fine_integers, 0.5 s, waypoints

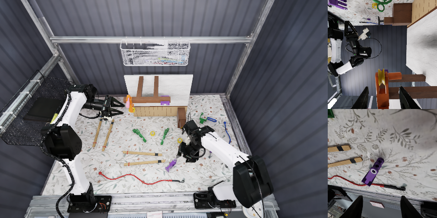R 184 -157 95, -9 37 -92, -31 -89 -33, 52. L 375 151 288, 0 -95 -31, 100 -1 3, 40. Camera -131 -53 891, 64 -2 -77, -2 -100 0
18439,-15694,9549,-27404,4166,2077,5161,37485,15062,28798,14559,14074,-10297,4036

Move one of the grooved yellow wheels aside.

23736,-17689,8861,-27228,-3112,-4359,5204,37491,15062,28789,14559,14074,-10299,4090
